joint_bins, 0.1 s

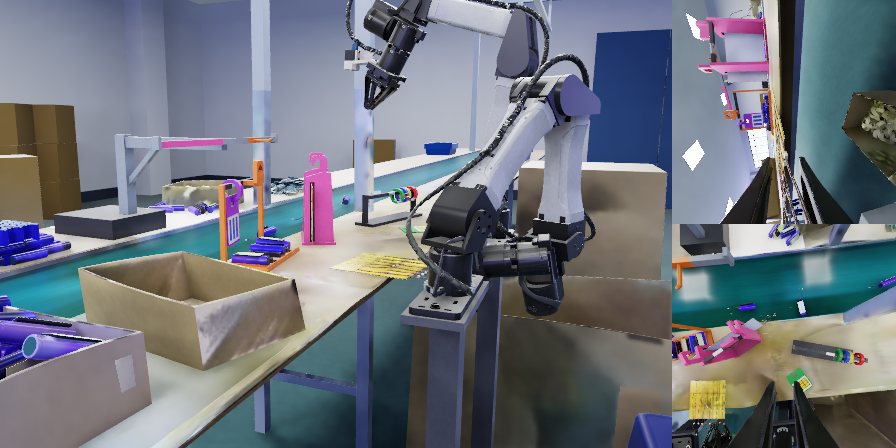R joints -8 79 96 -78 -1 -2, 300 -261 299, 49 -5 -87, -11 -99 -1, 20. L joints -119 137 50 -72 -60 -72, 63 31 4, 99 0 -17, -17 0 -99, 30. Camera -165 1025 258, 39 -90 -18, -92 -39 0

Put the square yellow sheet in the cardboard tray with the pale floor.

128 128 128 128 128 128 53 132 135 130 121 123 118 81
